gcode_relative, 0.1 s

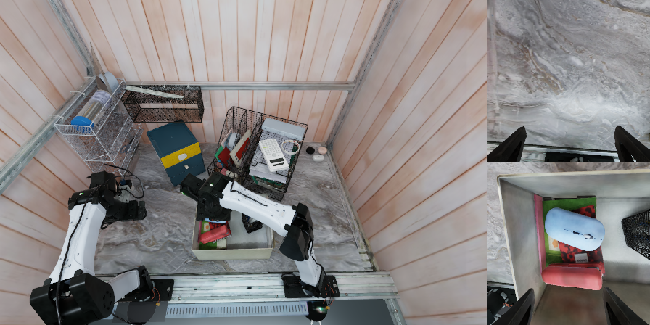R 204 48 183, 15 11 -98, 0 -99 -11, 69. L 222 360 162, 26 2 -97, 8 -100 0, 88. Camera -120 -55 886, 63 -1 -77, -2 -100 0

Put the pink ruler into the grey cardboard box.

T1 G91 G1 X-6.5 Y-11.4 Z7.3 A0.8 B-0.6 C0.0 S69.9
T2 G91 G1 X0.0 Y0.0 Z0.0 A0.0 B0.0 C0.0 S87.6
